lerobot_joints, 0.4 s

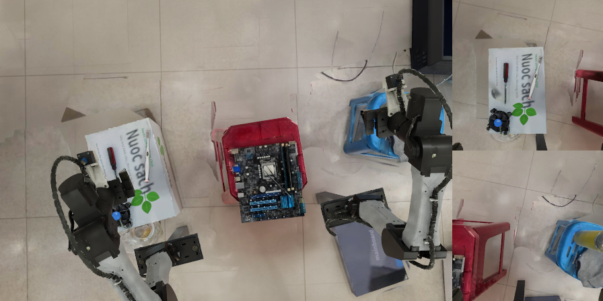R joints -13 77 98 -83 -5 -10, 276 -353 765, 47 -1 -88, -1 -100 1, 93. L joints 13 76 98 -83 5 10, 273 360 771, 49 3 -87, 4 -100 -1, 93. Camera 230 64 1794, 4 -1 -100, -24 -97 0
{"right_j1.pos": -12.6, "right_j2.pos": 76.9, "right_j3.pos": 98.0, "right_j4.pos": -83.4, "right_j5.pos": -5.2, "right_j6.pos": -10.4, "right_grip.pos": 100, "left_j1.pos": 13.5, "left_j2.pos": 76.1, "left_j3.pos": 98.3, "left_j4.pos": -83.4, "left_j5.pos": 5.0, "left_j6.pos": 10.4, "left_grip.pos": 100}

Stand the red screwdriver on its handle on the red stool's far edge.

{"right_j1.pos": -12.6, "right_j2.pos": 76.9, "right_j3.pos": 98.0, "right_j4.pos": -83.4, "right_j5.pos": -5.2, "right_j6.pos": -10.4, "right_grip.pos": 100, "left_j1.pos": 16.7, "left_j2.pos": 72.1, "left_j3.pos": 85.2, "left_j4.pos": -75.0, "left_j5.pos": 6.5, "left_j6.pos": 13.1, "left_grip.pos": 100}
